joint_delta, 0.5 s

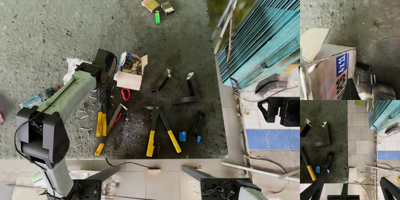R joints -14 77 98 -84 -6 -12, 276 -360 308, 46 0 -89, -1 -100 0, 95. L joints -16 126 96 -46 -32 4, 475 266 53, 33 46 -82, -19 -82 -54, 0. Camera 157 3 751, 29 0 -96, -1 -100 0

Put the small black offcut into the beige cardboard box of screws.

L499503504490477484500
